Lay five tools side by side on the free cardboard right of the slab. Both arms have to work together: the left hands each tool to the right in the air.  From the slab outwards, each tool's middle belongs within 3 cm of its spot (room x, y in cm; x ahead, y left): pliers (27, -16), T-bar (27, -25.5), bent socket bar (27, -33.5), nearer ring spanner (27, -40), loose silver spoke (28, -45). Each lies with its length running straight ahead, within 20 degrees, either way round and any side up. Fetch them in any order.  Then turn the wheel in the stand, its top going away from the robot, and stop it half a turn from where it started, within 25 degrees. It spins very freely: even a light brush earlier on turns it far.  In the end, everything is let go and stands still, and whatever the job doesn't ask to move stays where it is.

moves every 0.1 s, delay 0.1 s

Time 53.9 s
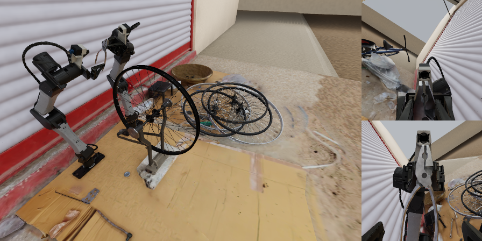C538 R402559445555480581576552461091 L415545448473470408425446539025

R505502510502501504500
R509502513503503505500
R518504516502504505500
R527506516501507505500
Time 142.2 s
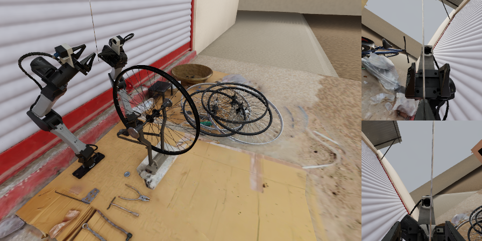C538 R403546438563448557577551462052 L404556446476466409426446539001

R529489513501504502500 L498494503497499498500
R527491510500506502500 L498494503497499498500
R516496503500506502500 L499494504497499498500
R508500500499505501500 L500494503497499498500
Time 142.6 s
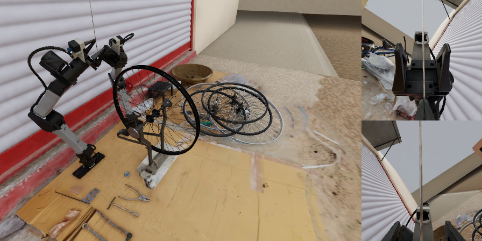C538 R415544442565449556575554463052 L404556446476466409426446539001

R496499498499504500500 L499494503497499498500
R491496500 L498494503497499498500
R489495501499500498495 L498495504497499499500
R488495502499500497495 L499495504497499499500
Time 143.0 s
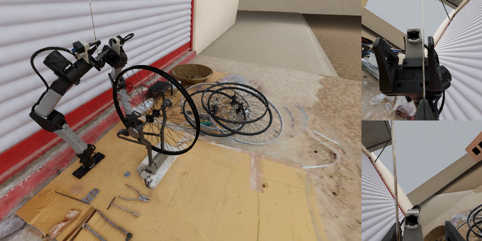C538 R417545441568450554573556460051 L404556446476466409426446540001

R489495502499499497494 L500495502498499499500
R489495502499499498494 L500495502
R489495502499499498494 L499495502
R489495502499499498494 L498495504497499498500
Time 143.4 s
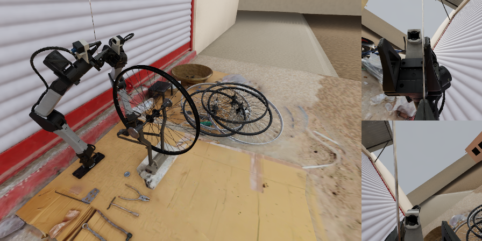C538 R417545441568450554573556460042 L404556446476466409426446540001

R489495502499499498494 L498495504497499498500
R490496502499499498494 L499495503
R491497502499499498494 L500496502
R492497503499499498494 L500496502
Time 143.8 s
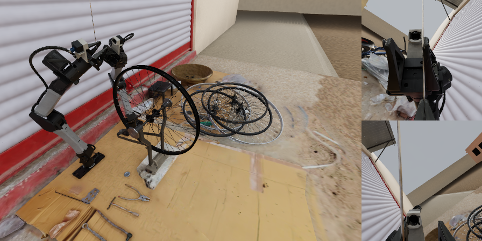C538 R416544441568450554573555460034 L404556446476466409426446540001

R492498502499499498494 L500496502
R493498502499499498494 L499496502
R494498502499499499494 L499496502
R495499502499499499494 L500496502
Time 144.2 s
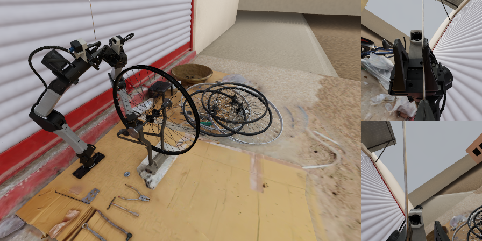C538 R415544441567449554573555460026 L405556446476466409426446539001

R495499502499499499494 L500496502
R496499502499499499494 L499496503
R496500502499499499494 L499496503
R497500502499499499494 L499496503
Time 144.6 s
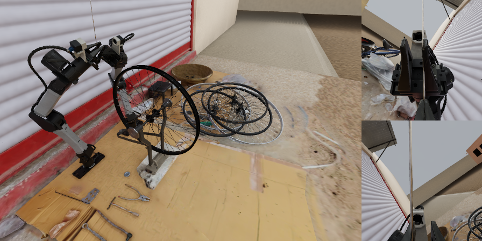C538 R415543441567449554574554460018 L405556446477466409426446539001

R497500502499499500494 L498495504
R498501502499499500494 L498495504
R498501502499499500495 L498495504498499498500
R498501502499499500495 L498495504497499498500
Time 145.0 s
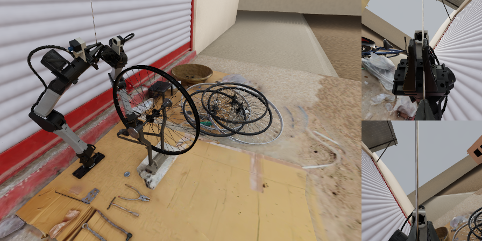C538 R414543441567449554574554460009 L405556446477466409426445539001

R499501502499499500495 L497494505497500498500
R499502502499499501495 L496494505497500498500
R500502502 L496494506497500497500
R500502502 L495494506497500498500
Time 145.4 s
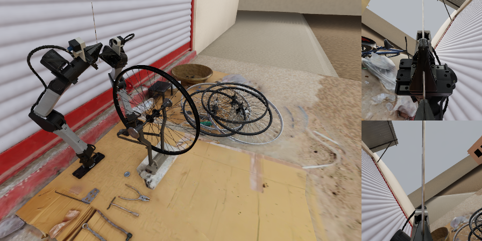C538 R414543441566448554574554460001 L406556445477467408426445538001

R500502502 L496493506497500498500
R500502502499500500507 L495493506497500498500
R500502502 L496493506497500498500
R500502502 L496493506497500498500
R500502502 L496493506497500498500
R501502502 L495493506497500498500
R501502502 L495494506497500498500
R501503501 L496494505497500498500
R501503501 L497494505497500498500
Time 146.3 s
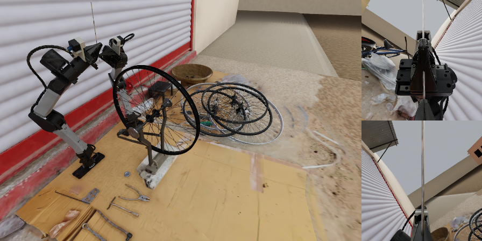C538 R413543442566448554575553460001 L405556446477467409425446539001

R502503501 L497494505497500498500
R502503501 L497494505497500498500
R502503501 L496494505497500498500
R502503501 L496494505497500498500
R502503501 L496494505497500499500
R502503501 L497494505497500499500
R502503501 L497494505497500499500
R502503501 L497494505497500499500
R502503501 L497494505497500499524
R502503501 L497494505497500499524
R502501501 L497494505497500499515
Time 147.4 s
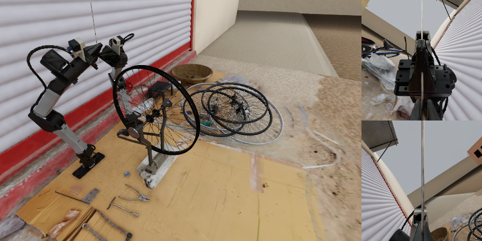C538 R414544442567449554574554459001 L405555446476466409425447540023

R498498500 L499497503
R498497500 L499498502
R498497500 L499498502
R498497500 L499498502
R498497500 L499498502
R498497500 L500500507
R498497500 L502502513
R497501494499501502500 L504507519499498496500
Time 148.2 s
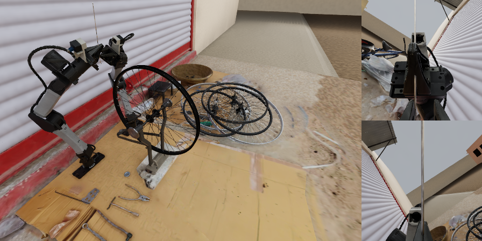C538 R414544442567450555574554459001 L406555448478464409424448539024

R495503489498504503500 L505512521500497492500
R492512479496508507500 L508516515502494485500
R489520473494512510500 L510518509503492479500
R490532467491515514500 L512519505503490475500
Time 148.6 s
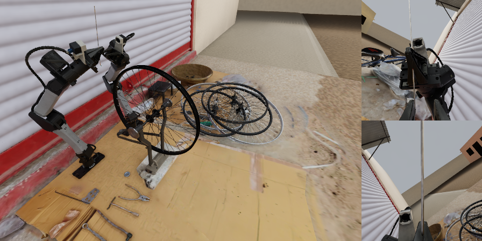C538 R415548436575456550566557451001 L408557456483464408414459531024

R494543466489517517500 L517522503504488473500
R505558463489517521500 L519522504505486472500
R516569461490516525500 L517521506505485470500
R522576457491515526500 L517522507505485470500
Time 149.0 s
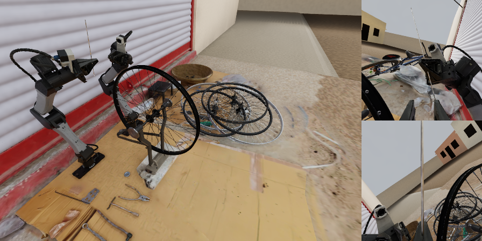C538 R412560423590474535543559432001 L415563457491470405403482515024

R524576455491514525500 L518523507505485470500
R523577452491512524500 L519524507506485470500
R519573452491511522500 L520525507507485470500
R517571451491510521500 L519527507507486470500
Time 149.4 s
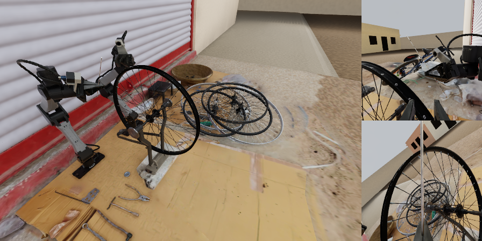C538 R419583406598501519514562423001 L421569460500475403401512496024

R516571450491508520500 L519529507507487470500
R512570449490507520500 L519532506508488469500
R510569448490507519500 L518533505508488469500
R506569448490506519500 L516536504508490468500
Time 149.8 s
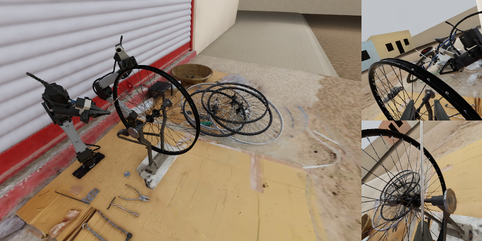C538 R426606388596526509492559420001 L427577463508480402411542484024

R502566448490505518500 L515539503508491467500
R498566445490505518500 L516544501508493467500
R496568444490504518500 L514546500508494466500
R492569445490503519500 L510549497507496466500
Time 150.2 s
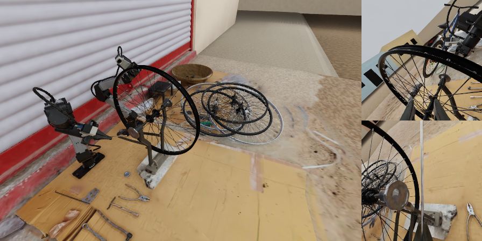C538 R426627371590545501476551418001 L431590463509483402431569481024

R490567446490502519500 L507551496506497465500
R486567446490502519500 L503554492505499465500
R482568446491501520500 L500556490504501464500
R478568446492501520500 L495558487503502464500
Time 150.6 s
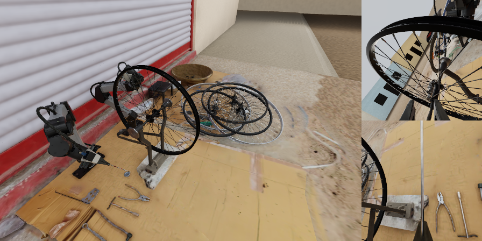C538 R422649354579562496464540416001 L432607461505485401458589484024

R475567446492500520500 L493559487502503464500
R472567448492500520500 L489558486501504464500
R470566449493499520500 L488557486500504464500
R468566449492499519500 L487550487499504467500
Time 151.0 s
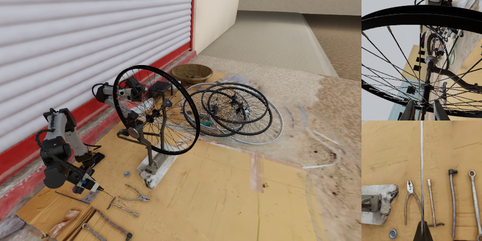C538 R414670338564576492456529415001 L428627457493486401490599487024

R466565448492498519500 L487544489498503469500
R464564448492498519500 L491532492497501476500
R462563448492498519500 L494525494497500482500
R464560450491497517500 L500514497498499490500
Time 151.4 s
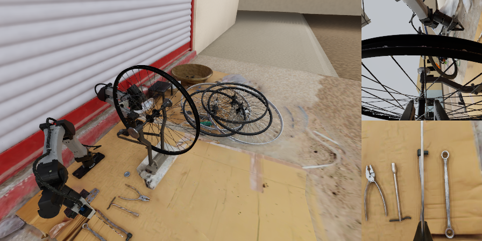C538 R404692324548587491452517414001 L423638454484487402517597484024

R466555450490497516500 L503508498499498496500
R474545459491497512500 L505505499
R481539467492498509500 L506505498501498503500
R488533477493498506500 L507505498501498505500
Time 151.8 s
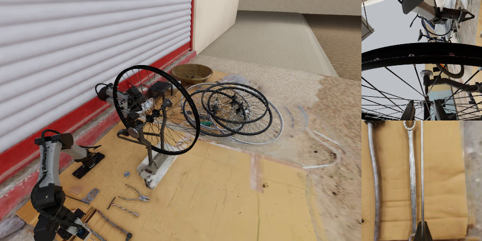C538 R395709314535593488453507412001 L422639454483487402525595483024

R492532484494499503500 L507506498501498506500
R494533491497500502500 L507506498501499507500
R494534495 L507506498501499507500
R495524495 L507506498501499507500
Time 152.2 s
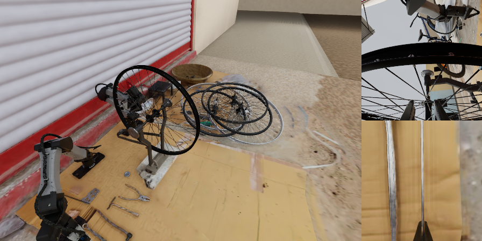C538 R394718311533593485454502411001 L422638454483486402527595482024

R496514496 L507506498502499508500
R496507497 L507507498502499508500
R496506498 L507507498502499509500
R495507500 L507507498502499509500
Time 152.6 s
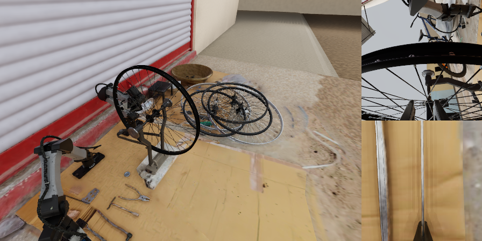C538 R394719310533593484455501411001 L422638454483486402527594482024

R495507501 L507507498502499509500
R495507501 L507507498502499509500
R495507501 L507507498502499509500
R495507501 L507507498502499508500
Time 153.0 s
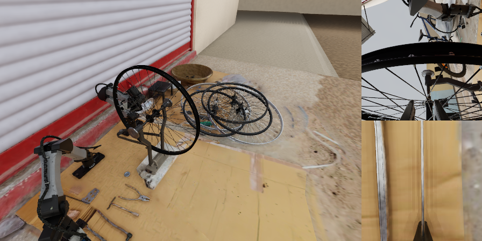C538 R394719309533593484455501411001 L422639454483486402526595482024

R495507501 L506506498501499507500
R495507501 L504504499501499505500
R495507501 L503503499501499503500
R496507501 L502501499
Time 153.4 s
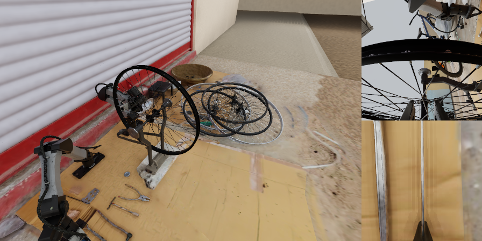C538 R393720309533593484454501411001 L423640453485487402521596484024

R497505501 L501500500
R499504501
R499504501
R499504501 L499498500
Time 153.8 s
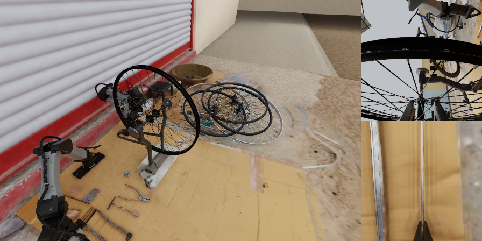C538 R393720309533593484454501411001 L424641453485487402519597485024

R499504501 L499498500
R499504501 L499498500
R499504501
R499504501 L499498500
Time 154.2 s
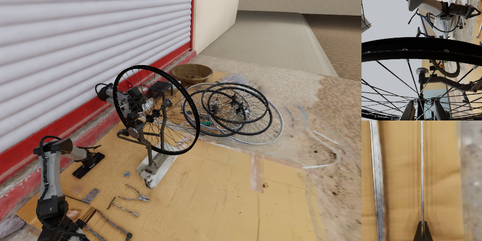C538 R393720309533593484454501411001 L424641453486487402519597485024

R499504501 L499498500
R499504501 L499498500
R499504501 L499498500
R499504501 L499497499
R499504502 L498496498500501499500
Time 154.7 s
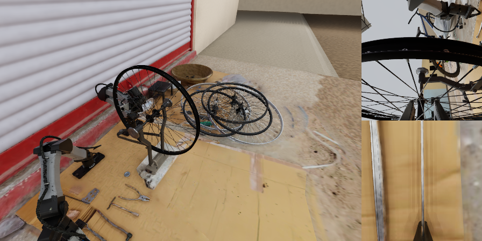C538 R393720309533593484454501411001 L424641453486487402519597485024

R499504502 L496494496500502500500
R499503502 L496492495501502500500
R499503502 L495489494501502500500
R499504502 L495488494501502500500
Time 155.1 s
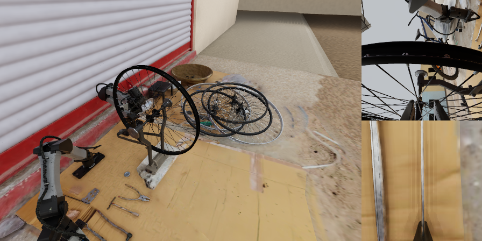C538 R393720309533593484454501411001 L422640452483488402516598485024

R499503502501500501516 L494489492502503502500
R499503502501500501516 L494490490503503502500
R499503502501500501510 L492491486502504501500
R498504501 L492494483502505500500
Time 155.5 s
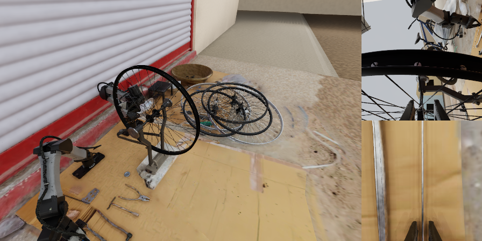C538 R393720309535592484454502411015 L419637449478490403513598487024

R498495501 L493498482502505499500
R498486501 L495499482501504498500
R499467502 L497497488500501497495
R500448503 L499495495499500496495
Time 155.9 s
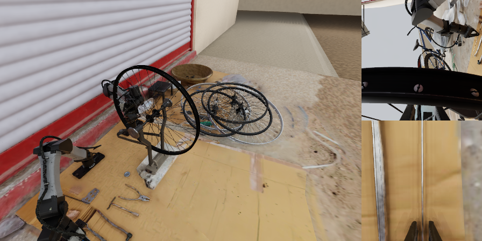C538 R393720310533593485454502411015 L416638443472492404509599489023

R516431515495499499500 L500493499498499496494
R529421529490498498500 L500492501498500496494
R543425550486498496507 L499487501499500499494
R554435560483499494507 L497481502500501502494
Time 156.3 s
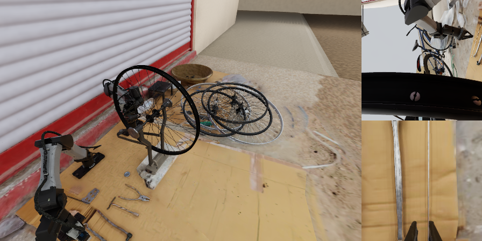C538 R398705316532593481456497410018 L416638442473492404509599489014

R553452564482501492507 L497472502502502507495
R551461558480504491500 L496466503503502512500
R548463555477505488507 L496461503504503516500
R547460553474506484505 L498461502505503518500
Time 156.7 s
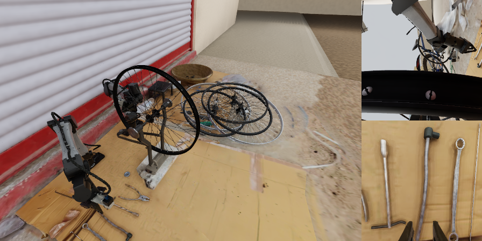C538 R414699342535589472461487409027 L416629443473492404501600491009

R541456555473505480507 L500464501506503520500
R537451555473505476500 L502467500507503522500
R529445557474503472506 L504469499507503522500
R523442558475502469500 L505469498507504523500
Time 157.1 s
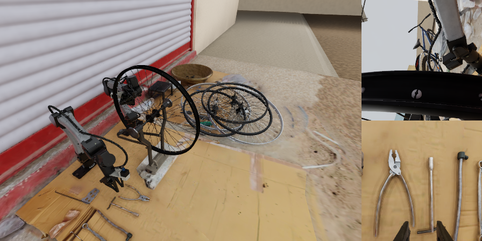C538 R425695367548577457465472411034 L417618443473491404483598496008

R511438559478500466507 L507469497507505522500
R504436560480499464505 L507468498506506522500
R492434558484497462507 L507468498505506522500
R485434557487496461500 L506468498505506521500
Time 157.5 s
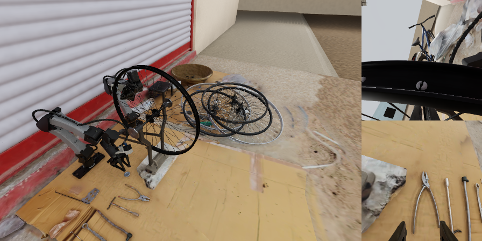C538 R427685391570552451468462413042 L421609441473491404461592502008

R474436551492494461506 L507467497504506520500
R468439548496493462500 L508465497503506519500
R462443542501491464507 L509466496503506519500
R459448538504489467506 L511467495502505519500
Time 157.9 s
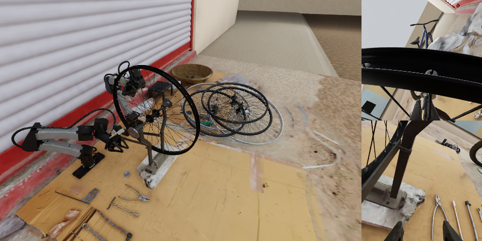C538 R418672413591521465473465410050 L426600438472490404442581508008

R459450533508487472508 L513468495502504518500
R460455529510485477505 L514468495502504518500
R465452529512483482507 L516469494502503518500
R470451530513481486505 L517470493502503518500
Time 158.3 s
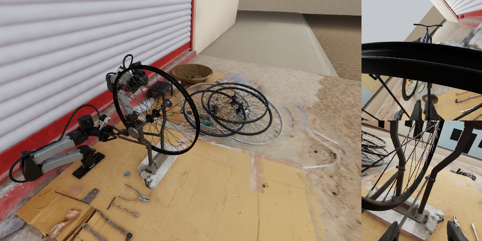C538 R407661430600500491491475403059 L432592434473487405427567512008

R476446537512481489507 L519473492503503518500
R480437542514480490505 L521474491503503518500
R490439539514485491500 L523476491504503518500
R498445533515490491500 L523478490504504519500
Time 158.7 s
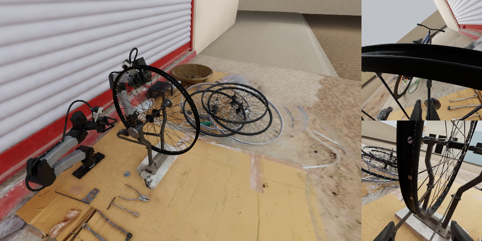C538 R401651447599493515513476404065 L440585430473486405415551516008

R510461515514499492500 L525481490504504519500
R518472502513504491500 L525484489504504519500
R522477491513507491500 L525486489504504519500
R520480491512507491500 L525486489503504518500
